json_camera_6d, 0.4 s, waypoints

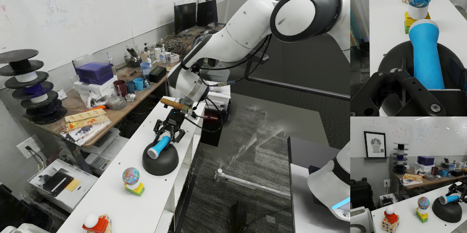R -60 120 719, -47 84 -27, -85 -34 41, 60. Camera 633, 0 -77 -63
{"arm": {"position": [-0.060, 0.120, 0.719], "rotation": [-0.254, -0.418, -0.872, -0.847, -0.339, 0.409], "gripper": 0.060}}

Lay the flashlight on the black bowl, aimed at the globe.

{"arm": {"position": [-0.035, 0.081, 0.716], "rotation": [-0.265, -0.412, -0.872, -0.848, -0.331, 0.414], "gripper": 0.067}}
